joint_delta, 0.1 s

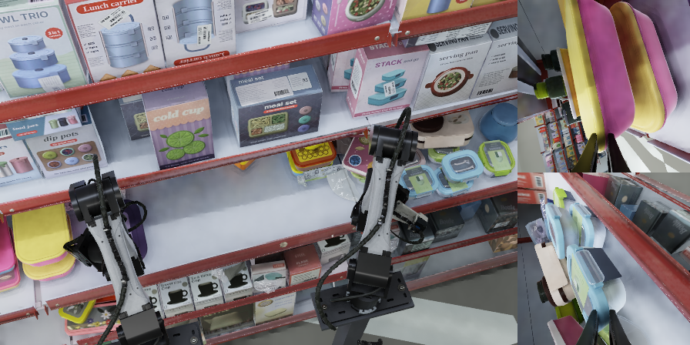R joints -26 151 35 78 31 112, 293 -470 82, 38 -76 -53, -24 47 -85, 13. L joints 7 145 32 76 -45 66, 335 393 126, 48 77 -42, -27 -32 -91, 11. Camera -423 113 1562, 50 -13 -85, -25 -97 0

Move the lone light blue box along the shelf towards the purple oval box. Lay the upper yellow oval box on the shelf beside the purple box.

R500505501503502498487 L498486496518483493489
